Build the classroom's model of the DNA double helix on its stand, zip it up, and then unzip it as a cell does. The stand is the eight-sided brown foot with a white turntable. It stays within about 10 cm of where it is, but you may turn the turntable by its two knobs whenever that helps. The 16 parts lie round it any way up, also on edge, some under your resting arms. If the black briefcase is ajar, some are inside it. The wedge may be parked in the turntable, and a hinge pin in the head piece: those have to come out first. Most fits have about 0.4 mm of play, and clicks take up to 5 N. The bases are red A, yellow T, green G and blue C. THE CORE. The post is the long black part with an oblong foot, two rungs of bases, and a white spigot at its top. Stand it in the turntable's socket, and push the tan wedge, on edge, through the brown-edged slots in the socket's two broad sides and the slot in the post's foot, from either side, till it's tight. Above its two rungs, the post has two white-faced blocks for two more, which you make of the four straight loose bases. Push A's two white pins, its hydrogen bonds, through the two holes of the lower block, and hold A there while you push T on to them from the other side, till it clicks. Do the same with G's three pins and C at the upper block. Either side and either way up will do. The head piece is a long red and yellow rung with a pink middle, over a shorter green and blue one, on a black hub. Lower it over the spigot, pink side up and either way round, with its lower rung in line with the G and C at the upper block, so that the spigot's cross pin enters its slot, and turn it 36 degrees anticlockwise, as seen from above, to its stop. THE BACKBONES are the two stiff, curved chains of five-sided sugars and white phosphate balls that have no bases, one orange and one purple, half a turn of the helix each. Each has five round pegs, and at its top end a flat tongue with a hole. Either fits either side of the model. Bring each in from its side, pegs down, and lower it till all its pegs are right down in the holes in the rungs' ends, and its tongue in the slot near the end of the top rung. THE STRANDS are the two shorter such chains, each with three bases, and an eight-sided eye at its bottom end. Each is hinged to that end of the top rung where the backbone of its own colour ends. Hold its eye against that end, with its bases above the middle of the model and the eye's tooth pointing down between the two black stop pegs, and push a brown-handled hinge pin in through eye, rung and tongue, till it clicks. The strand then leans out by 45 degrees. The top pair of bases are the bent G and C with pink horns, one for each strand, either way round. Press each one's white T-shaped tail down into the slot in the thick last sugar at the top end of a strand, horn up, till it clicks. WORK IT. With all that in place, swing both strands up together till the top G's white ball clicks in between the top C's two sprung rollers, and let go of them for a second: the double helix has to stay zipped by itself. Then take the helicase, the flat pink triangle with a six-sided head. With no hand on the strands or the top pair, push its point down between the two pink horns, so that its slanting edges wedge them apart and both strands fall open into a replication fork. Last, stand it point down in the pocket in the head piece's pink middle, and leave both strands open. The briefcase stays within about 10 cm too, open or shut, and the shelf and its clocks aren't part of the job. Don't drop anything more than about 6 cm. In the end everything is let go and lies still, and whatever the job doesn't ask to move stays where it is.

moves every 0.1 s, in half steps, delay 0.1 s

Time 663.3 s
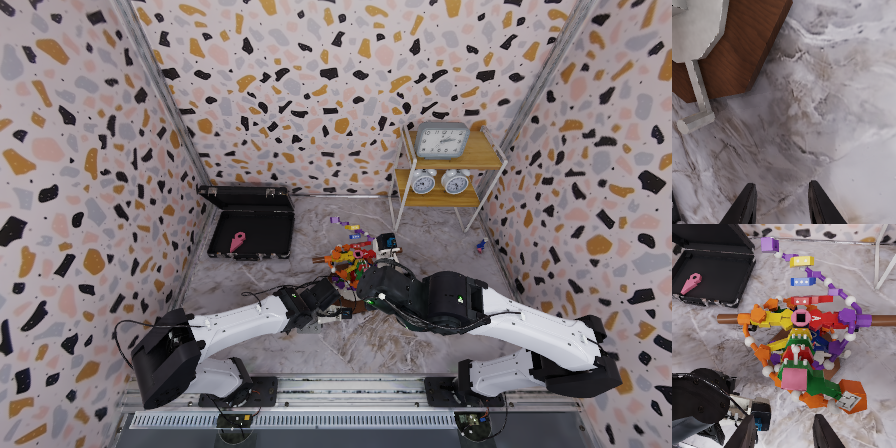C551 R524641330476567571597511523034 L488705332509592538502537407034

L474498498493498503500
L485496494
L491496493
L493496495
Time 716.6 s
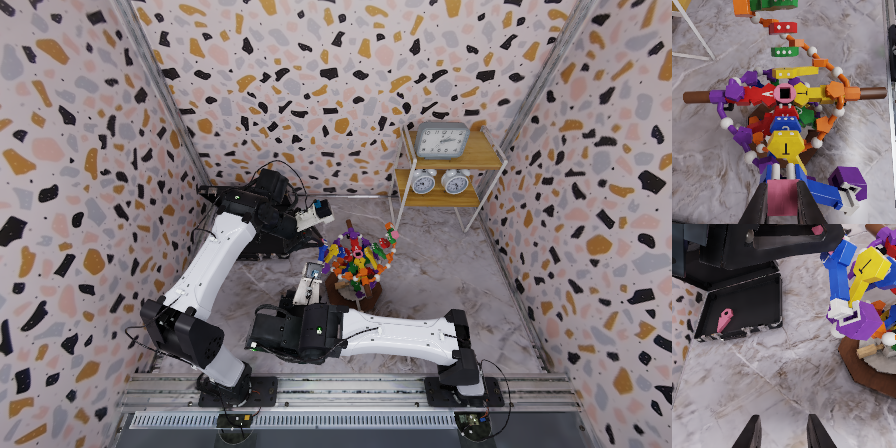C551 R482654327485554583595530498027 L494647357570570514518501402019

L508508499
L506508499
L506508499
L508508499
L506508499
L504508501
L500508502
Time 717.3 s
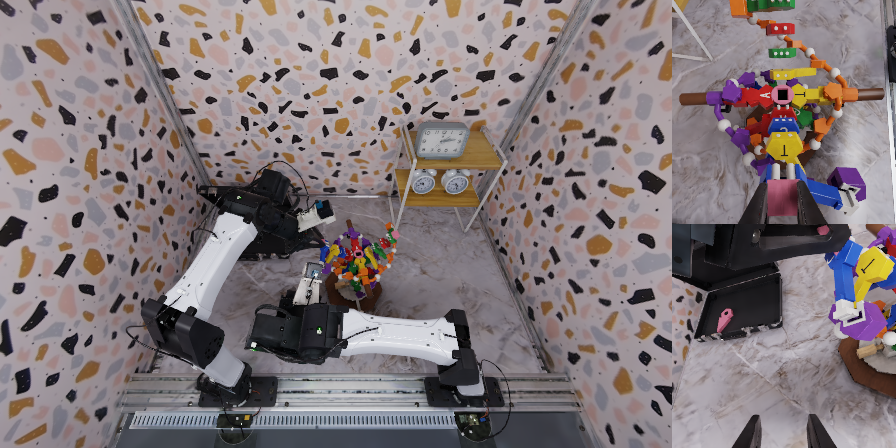C551 R482654327485554583595530498027 L495648356570570513518500402019

L499506504
L498502502
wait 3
L502504502
L508508503502502500490
L512512504
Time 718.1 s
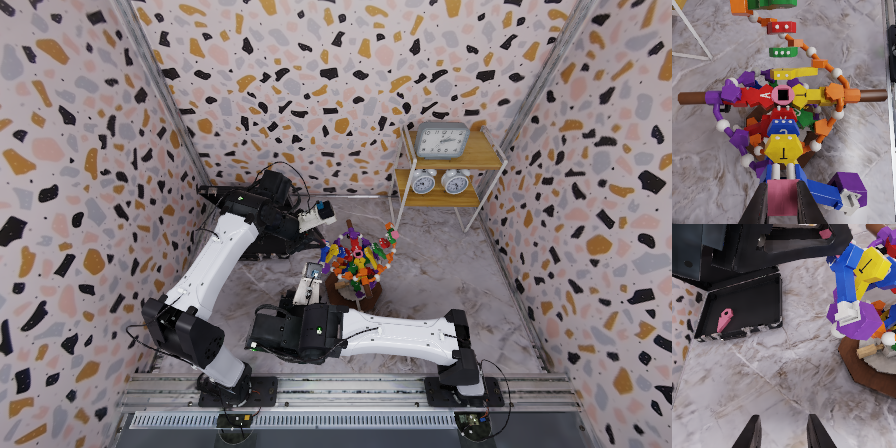C551 R482654327485554583595530498027 L495648356570570513518500402019

L514514504
L511512506
L507508505
L503506505
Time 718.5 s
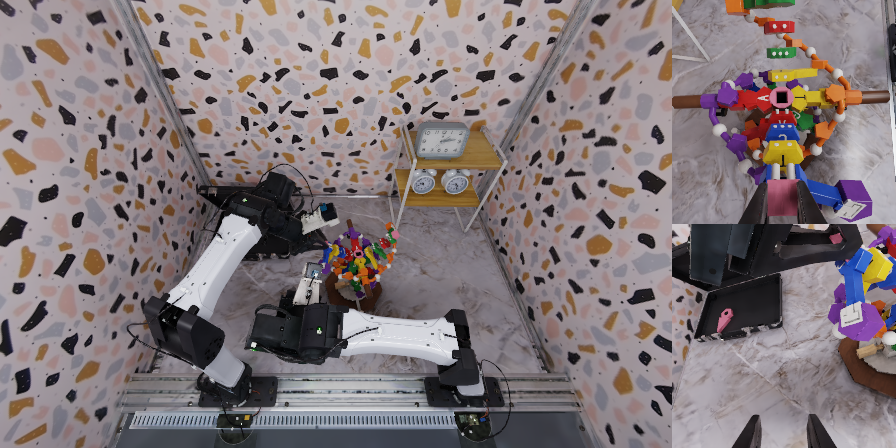C551 R482654327485554583595530498027 L497650356570570513517501402019

L503506505
L503506505
L503506505
L501506504
L501504504
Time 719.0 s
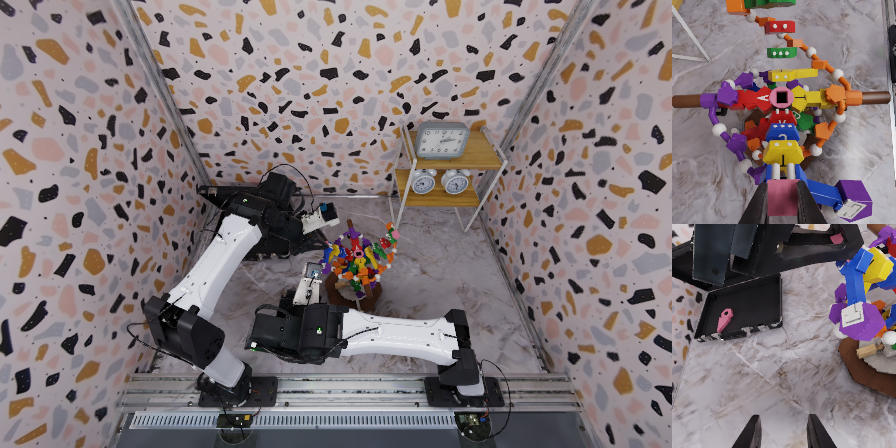C551 R482654327485554583595530498027 L497650357570570513518500402019

L501504504
L501504504
L501504504
L501504504
L501504504
L501504504
L501504504
L501504504
L501504504504500501516
L501504504504500501516
L501504504502500500514
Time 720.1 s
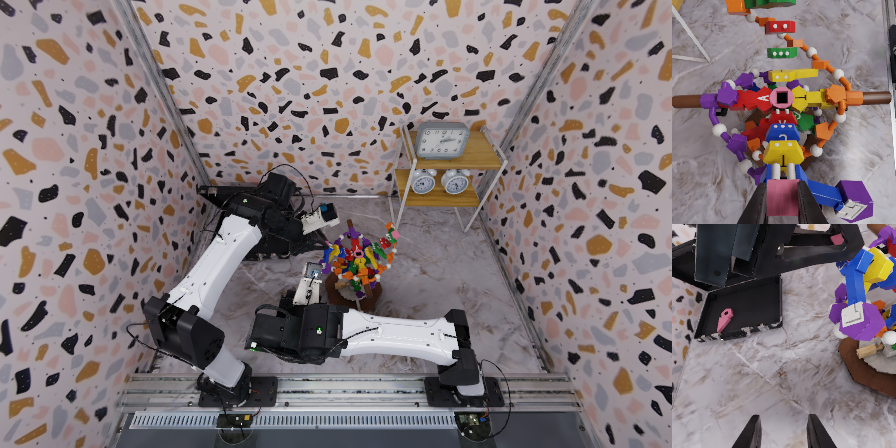C551 R482654327485554583595530498027 L497651357570570513518501402027

L498494498
L499494496
L499494494
L487482490498498498500
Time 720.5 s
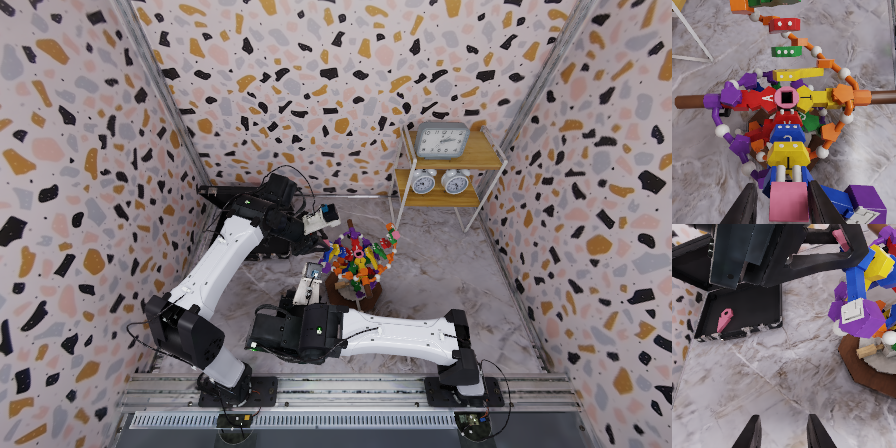C551 R482654327485554583595530498027 L498651358570570514518503402034

L476472486501494496500
L469464488505492497500
L467456487509492495500
L458442486515488492500
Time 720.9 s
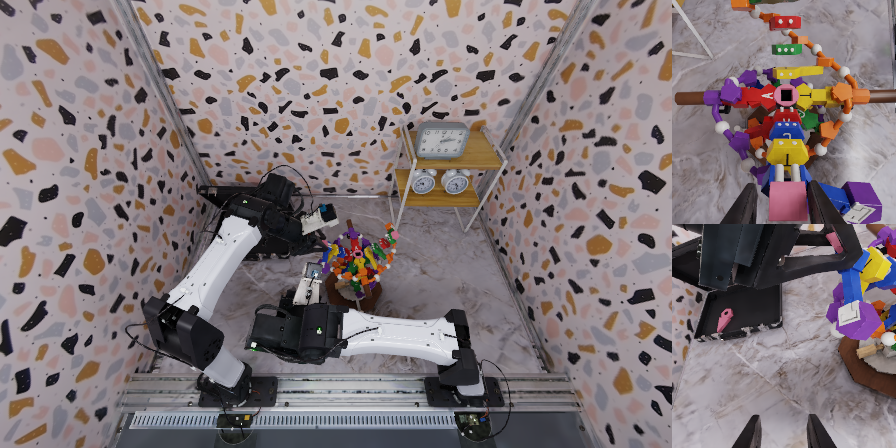C551 R482654327485554583595530498027 L496651357569570515519502402034

L448432484519486493500
L458444486515488492500
L474464486509494495500
L490484488
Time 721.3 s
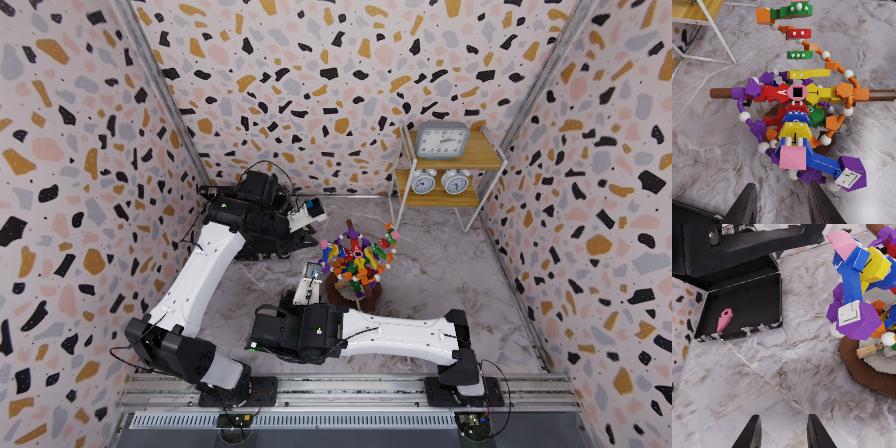C551 R482654327485554583595530498027 L490643356570567525525509404034

L493492493
L493492493
L493492493
L495490493
L497490493
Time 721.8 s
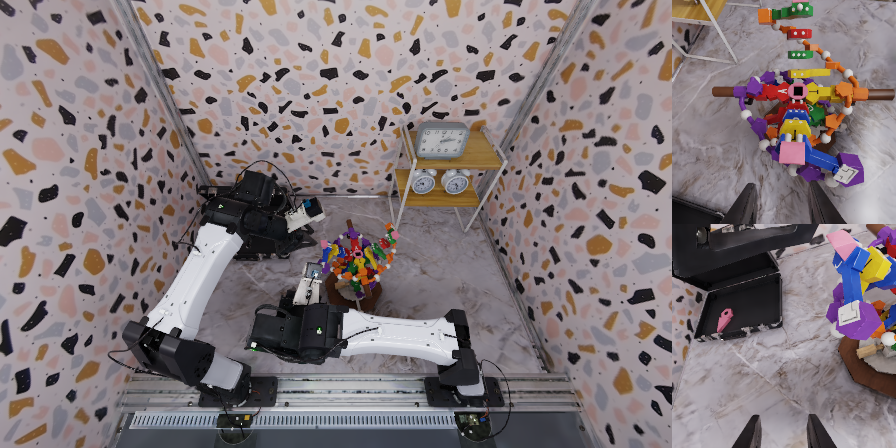C551 R482654327485554583595530498027 L489643356570567525526509404034

L499490494
L501490494
L503492496
L502496498
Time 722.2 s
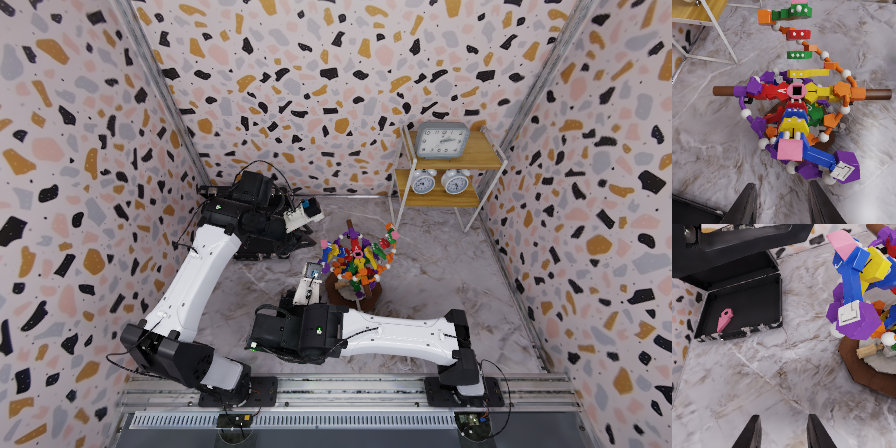C551 R482654327485554583595530498027 L489642355570566526526509404034

hold
hold
hold
R502488472477490517506 L495486550538510487500
R504478442455480534506 L486470597574522474500
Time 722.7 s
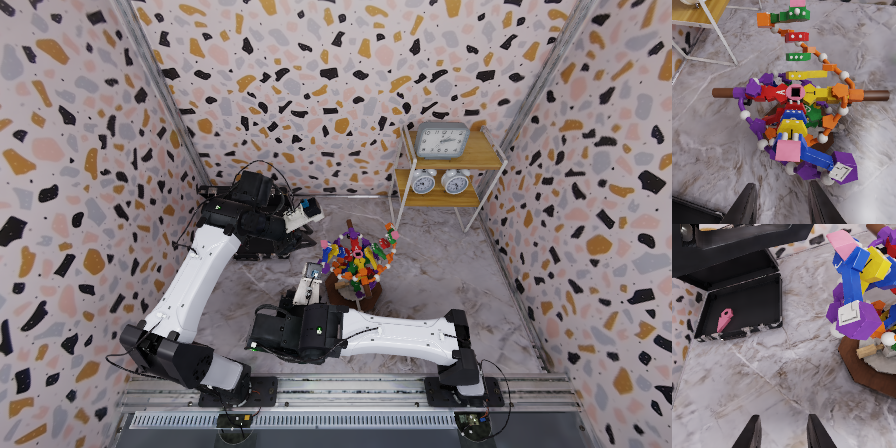C551 R482655326485556582595530498029 L489641356572565526525511404034

R528442407436468551500 L479484620603522470500
R545396385427462568500 L483496621617522471500
R559364373431454575500 L496524572615522476500
R561360369435450573500 L501530535610520480500
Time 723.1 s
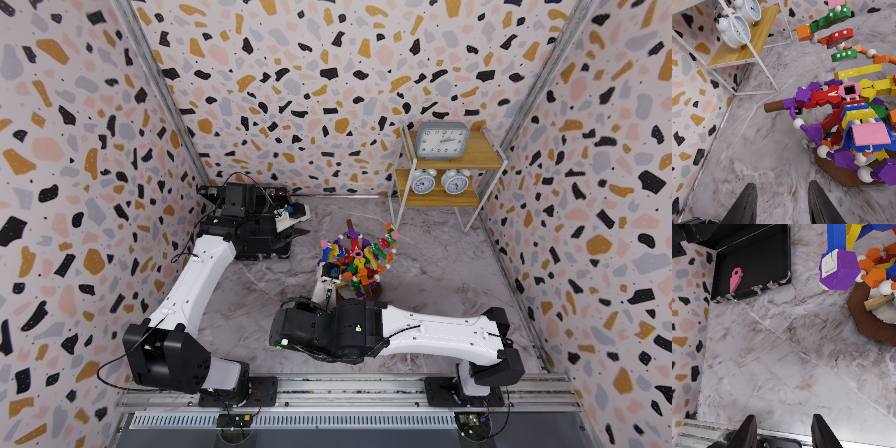C551 R488648315463570561588547499032 L484647370580543541523540412034

R547354369445440575500 L503526496591516485500
R529344371454434578500 L499514478574512489500
R496358447474450581500 L496500473566508491500
R471370522490470583500 L494502469560506492500
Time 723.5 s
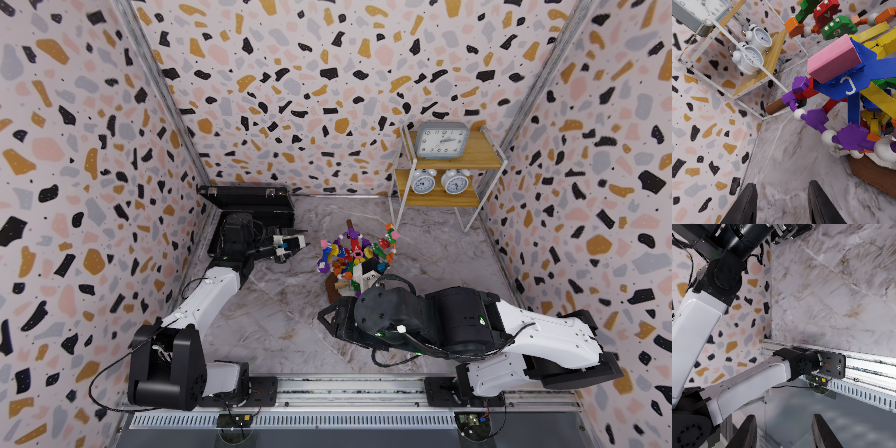C551 R499623297423558526560580501032 L483659367587520546521569430034

R461416603508494572500 L499506467551504495500
R461442644519506563500 L503508464543502496500
R484450653528510557500 L505510462537500495500
R506440652536510556500 L506516458533500497500
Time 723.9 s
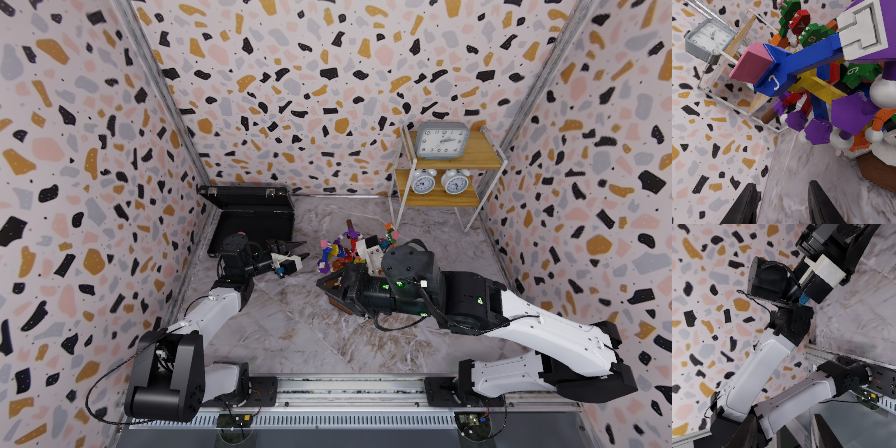C551 R496623317415542532543590497032 L483663362588510546521579442034

R538436645543512553500 L509518463521500495500
R559438638548514547500 L512514469513500496500
R564442604545510537500 L518508472511500495500
R560442575542508530500 L518508474509500495500
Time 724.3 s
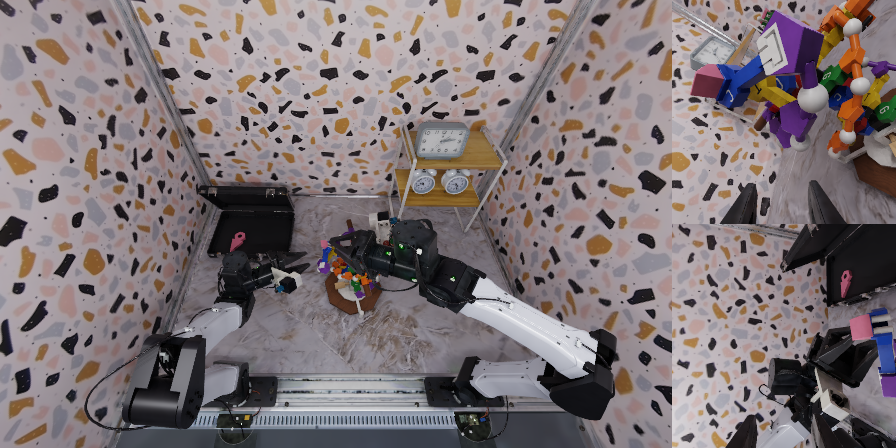C551 R503629345417527549530595500032 L484667355589504545521584450034

R551438550543502526500 L510508485505498497500
R552438544543502524500 L503504496503494496500
R560444543542504520500 L500502502500494498500
R567452540542506516500 L500504502498494498500
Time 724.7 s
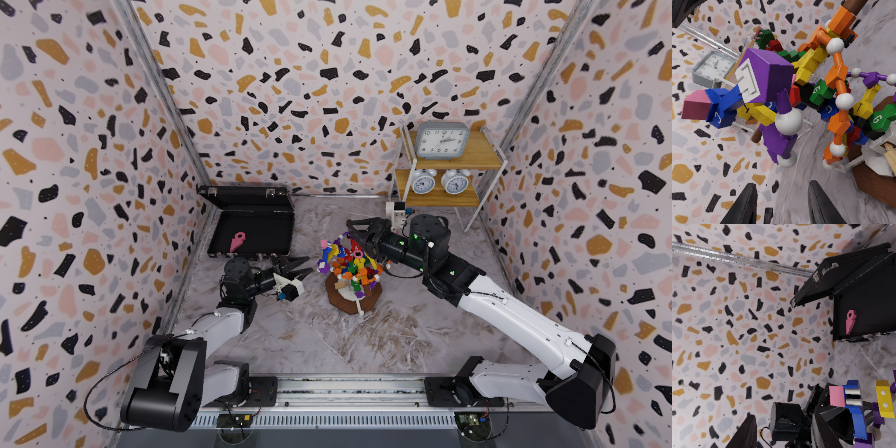C551 R513630358420516557524597508032 L486667352590502543521586453034

R559454527538506514500 L500506502496494497500
R546452515534504513500 L499508504496494497500
R537448509533500513500 L500508502496494497500
R537448509533500511500 L499504504
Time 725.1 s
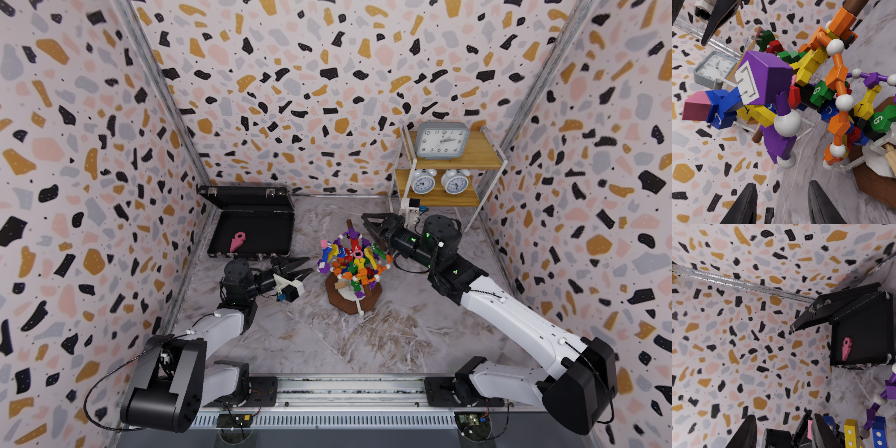C551 R522632365424509564523597513032 L486667352590501544522586454034

R539452508531502509500 L499504504
R536456501531500507500
R535456497531500507500
R535456497531500507500 L502504500
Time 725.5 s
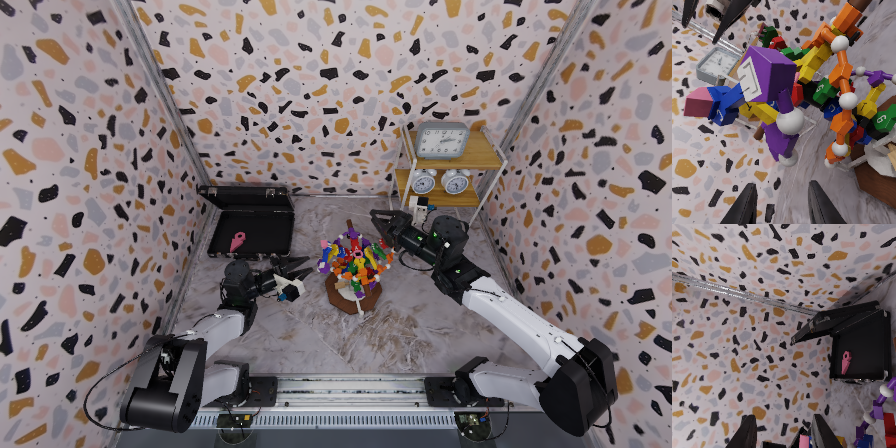C551 R527633369426505567522596517032 L486667353589501546523586454034

R523452491529498506500 L502504498
R514450488525496506500 L502504498
R507448483523496505500
R507450483521496505500
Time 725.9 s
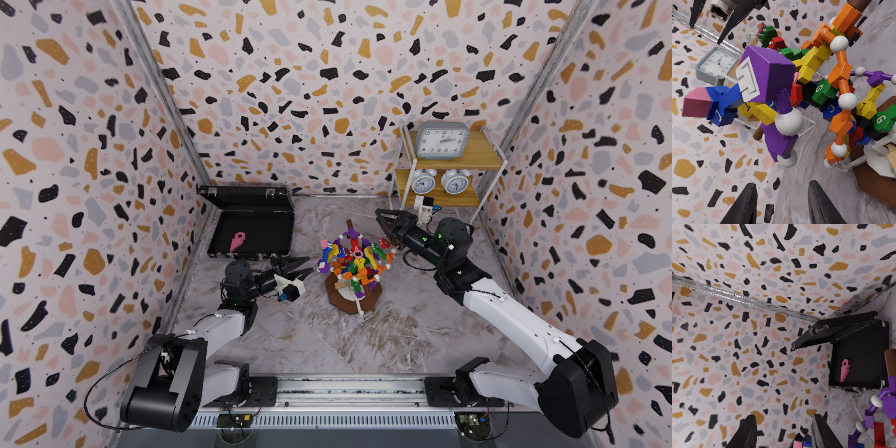C551 R530633370427501568521596521032 L486668352589501546523585453034

R506452485521496505500
R506454485522496503500
R506462487518496503500
R503476492512498502500
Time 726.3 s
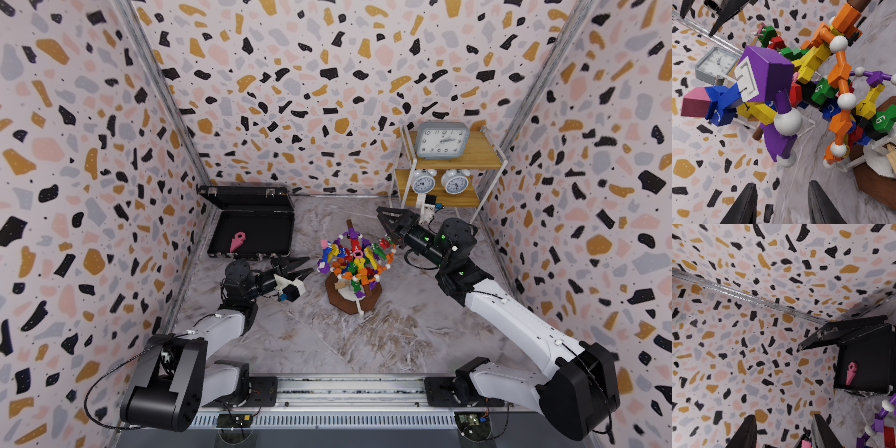C551 R531629369426497567520594526032 L486668352589501546523585453034

R501490496
hold
R500506502
R500506502
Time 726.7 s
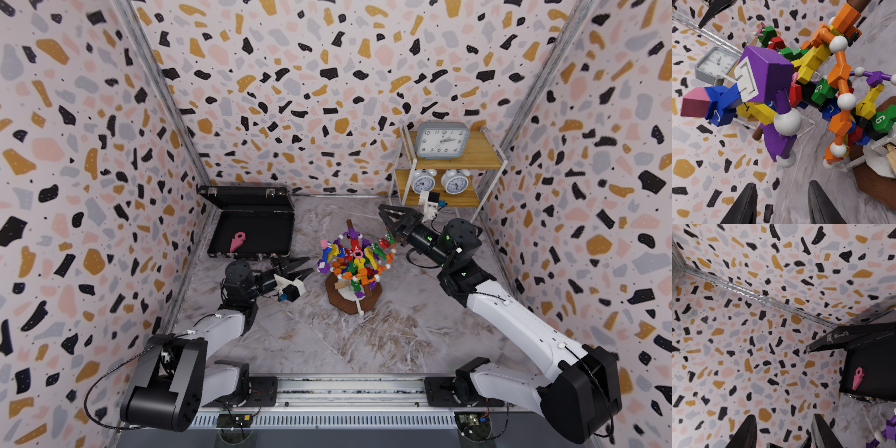C551 R531626368426493566519593531032 L486668352589501546523585453034

R500506502
R500504502
R500504502
R500506502
R500506502
R500504502
R500504502
R509506505500502500500
R521508511504504501500
R528510514506506501500
R531504512510506501500
R525500508512504502500
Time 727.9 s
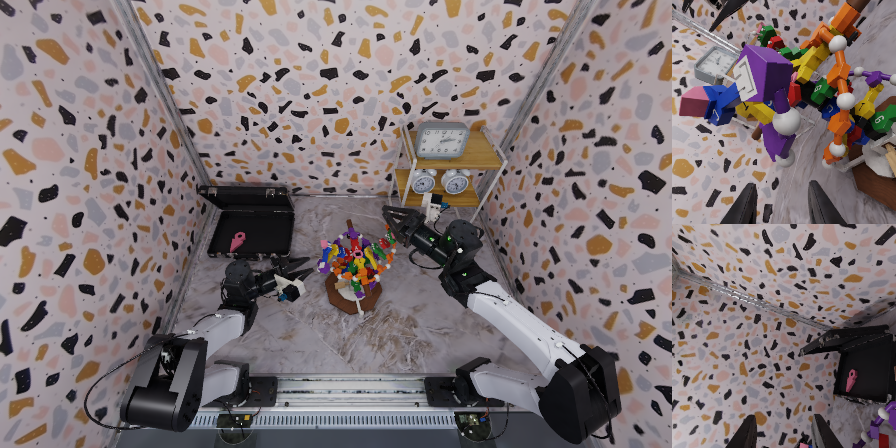C551 R534629370428494569520593530032 L486668352589501546523585453034

R521500505512502500500
R518500503510502499500
R516498500510502499500
R516500500512502500500
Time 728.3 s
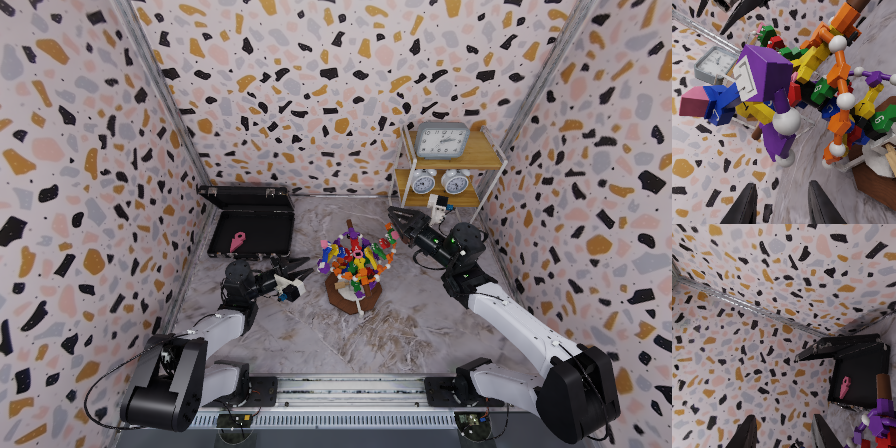C551 R538632372429493570521593531032 L486668352589501546523585453034

R518500499512500500500
R518498499514500500500
R517494496514500498500
R517500494514498498500
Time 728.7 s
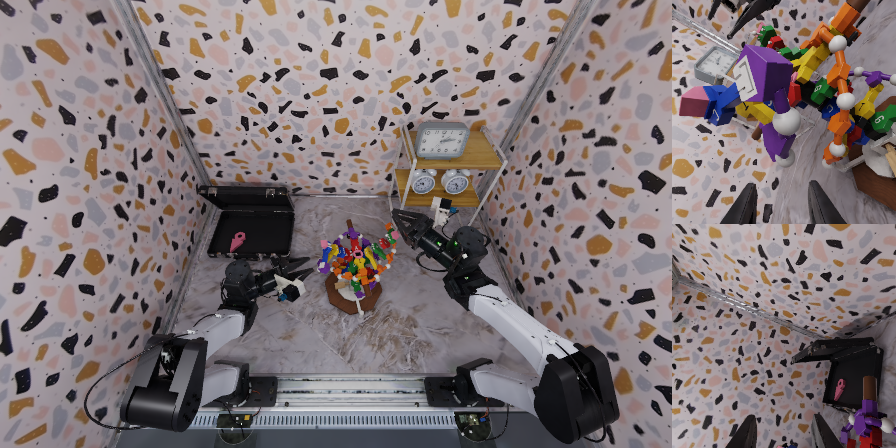C551 R542634372430492571522592533032 L486668352589501546523585453034

R519510493515498496500
R523518491515498496500
R522520489513498496500
R522520487515496496500
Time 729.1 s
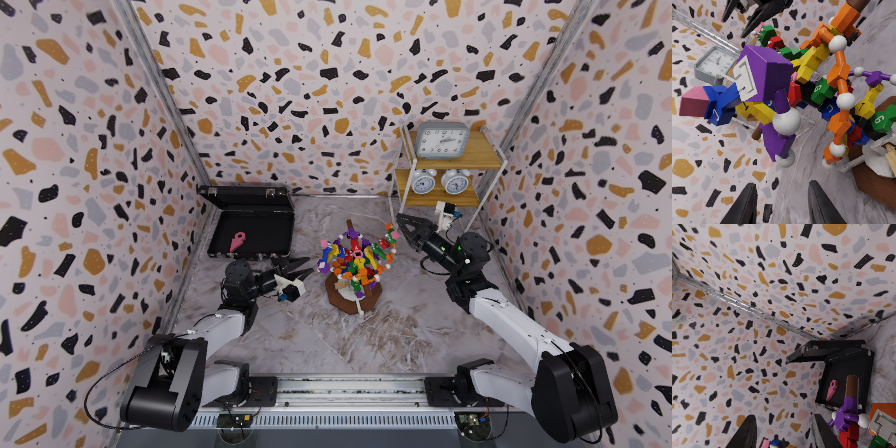C551 R546640372430491571525590536032 L486668352589501546523585453034

R523522483515496494500
R523526483515496494500
R521528481513496494500
R517530478511494495500
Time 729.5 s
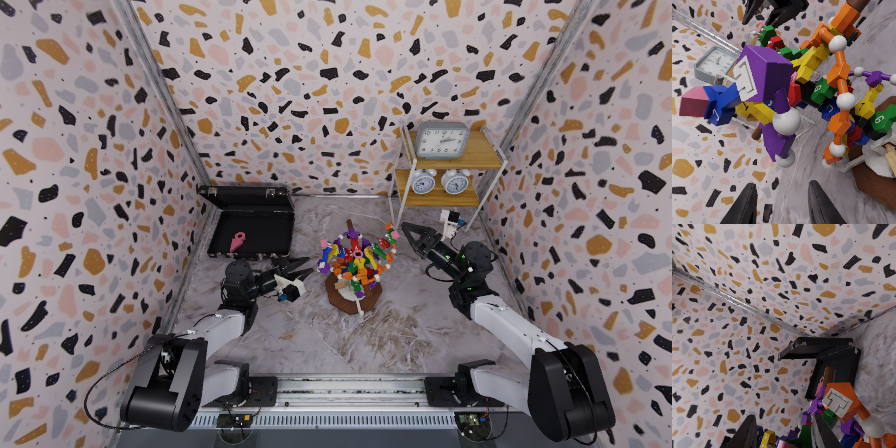C551 R550646370429491570527589538032 L486668352589501546523585453034

R514536476509494495500
R510540473507492495500
R510544475505492495500
R503544478499492496500
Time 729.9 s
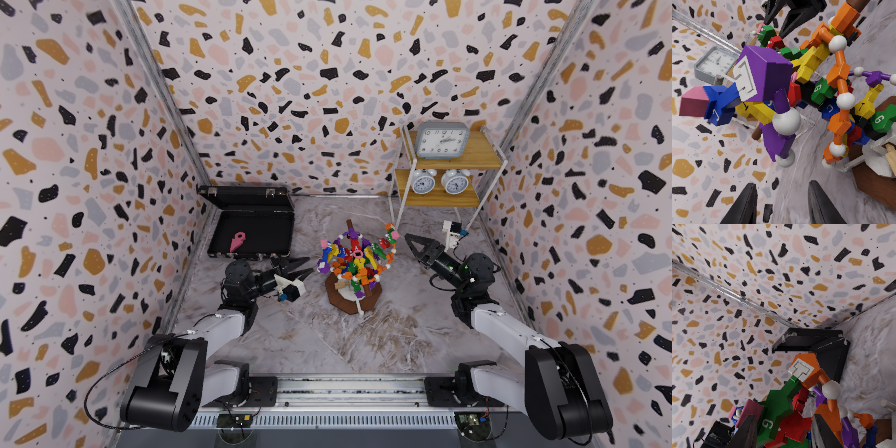C551 R554655366428493569528588538032 L486668352589501546523585453034

R495540479496492497500
R492522485498494500500
R492520487498494500500
R492520489498494500500
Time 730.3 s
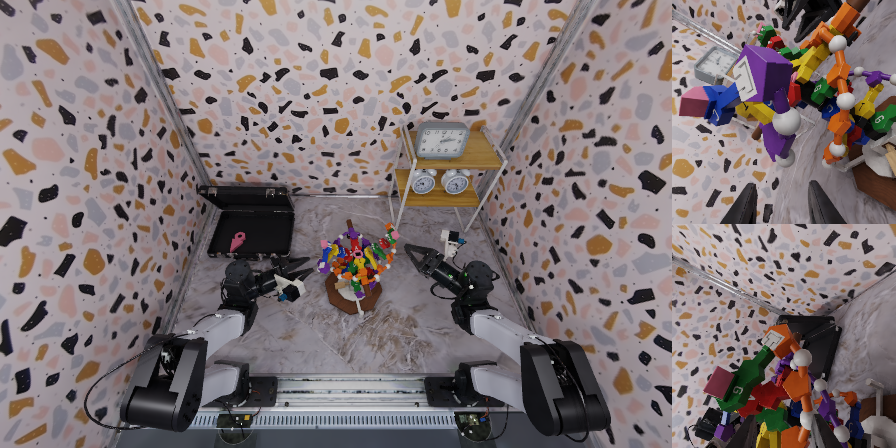C551 R554661364426496567528589536032 L486668352589501546523585453034

R492524487496494499500
R493516491
R491510491
R491508493500496500500
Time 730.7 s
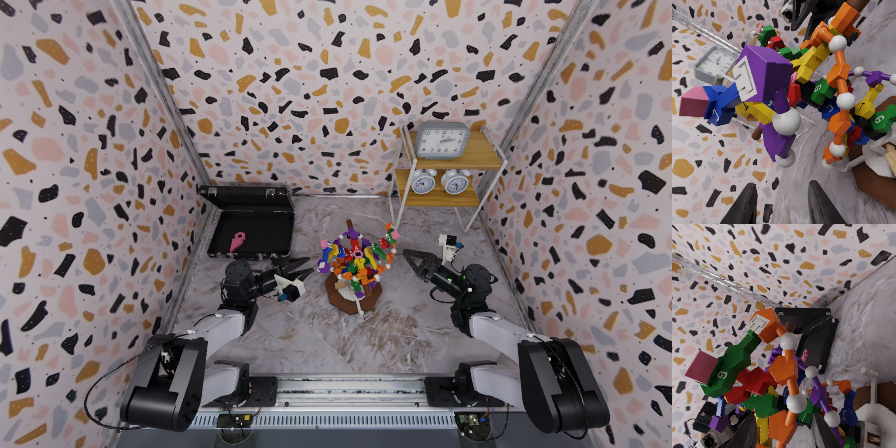C551 R553665362425498566528590534032 L486668352589501546523585453034

R491512491498496500500
R491514491496494499500
R489516490496494499500
R489514490496494499500
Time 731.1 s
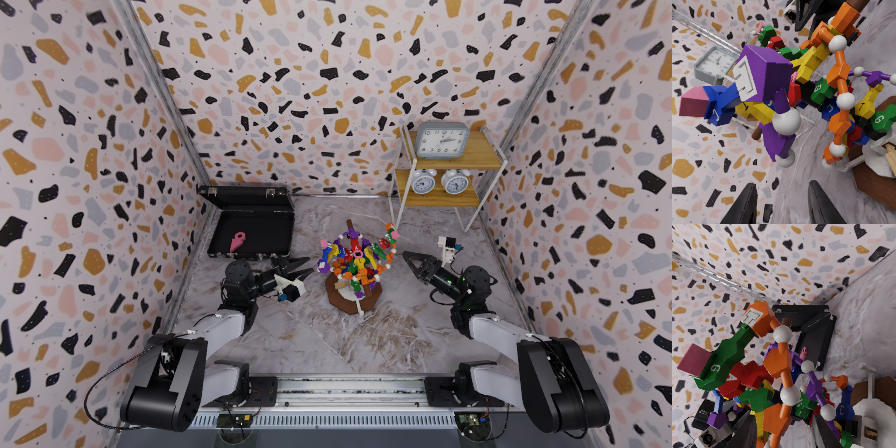C551 R553666361424500565528590533032 L486668352589501546523585453034

R491510493
R491504495
R492502497
R492502497
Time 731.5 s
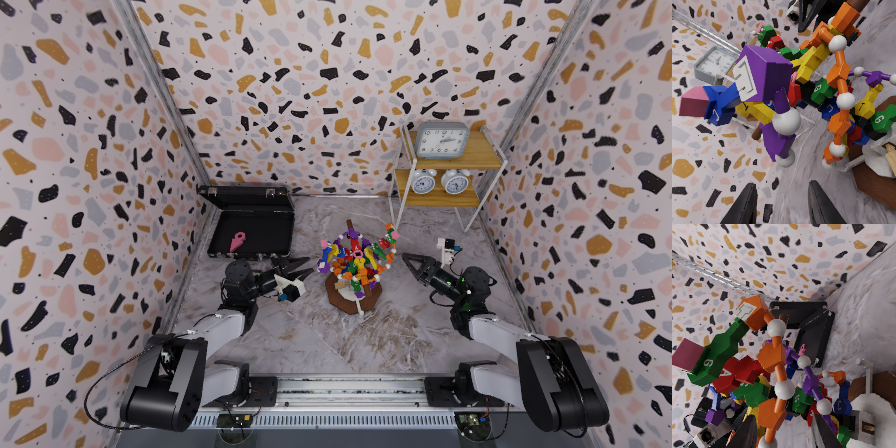C551 R553668361424501565527591532032 L486668352589501546523585453034

R492502497
R494502497
R496500499
hold
hold
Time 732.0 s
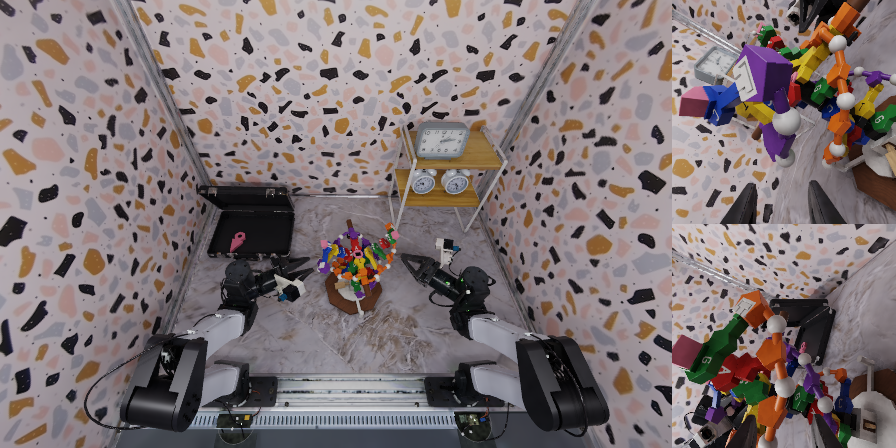C551 R552668360423501564527591531032 L486668352589501546523585453034

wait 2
R494494511504504501500 L507498509502498500500
R489490521508506501500 L516494518504496501500
R491488519508506501500 L514494518504496501500
R493482523508508501500 L515486520506496499500
R492476525510506501500 L515480520508498499500
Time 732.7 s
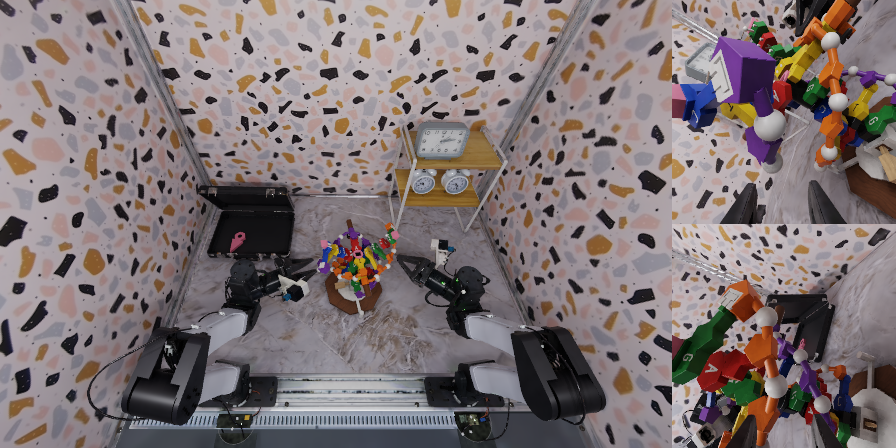C551 R550670361422502563527591531032 L488670353589503546522584451034

R488478527508504501500 L519478519508500497500
R490482525508504501500 L518480517508500497500
R491482521508504501500 L516480514508500497500
R491482521508504501500 L516478514508500497500
